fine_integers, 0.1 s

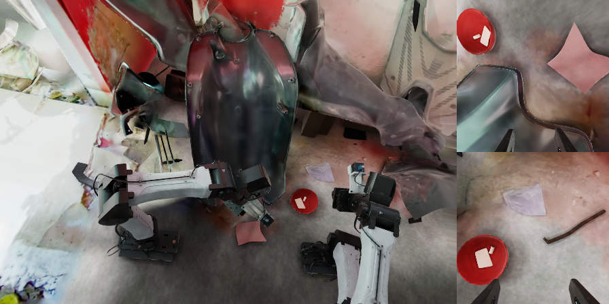R 168 -330 149, 57 0 -82, 0 -100 1, 69. L 114 -19 158, 16 -35 -92, -70 62 -35, 40. Camera -198 40 990, 51 2 -86, 8 -100 2
16752,-32965,14877,29927,53,9355,6902,11380,-1871,15820,-12140,28253,-6098,3998

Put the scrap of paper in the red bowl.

done
